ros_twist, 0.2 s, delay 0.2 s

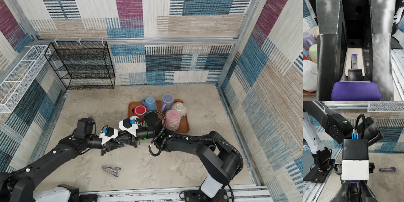R 219 97 222, -8 99 -10, 100 7 -2, 17. L 218 86 154, 7 -92 -39, -100 -8 2, 16. Camera -123 -58 883, 64 -1 -77, -3 -100 -2

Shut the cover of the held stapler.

right_twist: {linear: {x: 0.010, y: -0.090, z: -0.040}, angular: {x: -0.19, y: -0.09, z: -0.01}}
right_gripper: {position: 0.014}
left_twist: {linear: {x: 0.000, y: 0.000, z: 0.000}, angular: {x: 0.00, y: 0.00, z: 0.00}}
left_gripper: {position: 0.000}
